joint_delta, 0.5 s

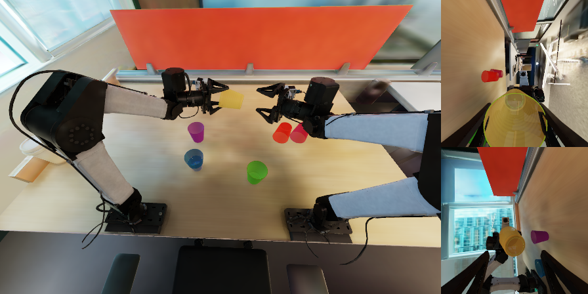R joints 11 82 39 31 -45 80, 366 -121 229, 56 82 -15, -7 -13 -99, 82. L joints -22 103 58 33 50 -79, 391 12 228, 29 -95 -13, -2 -14 99, 74. Camera -86 -1 567, 58 4 -82, 4 -100 -2

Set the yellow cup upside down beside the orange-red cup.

R533526489644533588499 L481519497611463394494
